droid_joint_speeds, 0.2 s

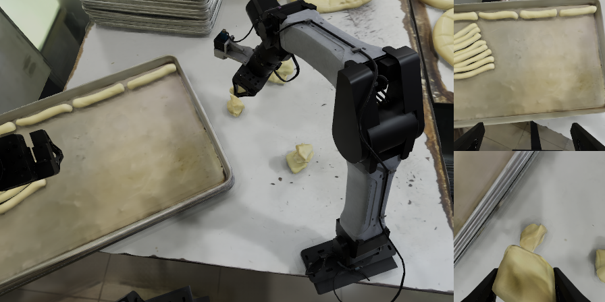R joints 5 114 95 -55 -19 -35, 441 -137 130, 24 36 -90, 69 -72 -10, 56. L joints 13 76 97 -84 6 11, 269 278 321, 46 0 -89, 2 -100 1, 95. Camera 0 4 719, 43 -7 -90, -30 -95 -6

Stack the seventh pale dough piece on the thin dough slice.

[0.00, 0.00, -0.01, 0.01, 0.00, 0.02, 0.43, 0.00, 0.00, 0.00, 0.00, 0.00, 0.00, 0.00]
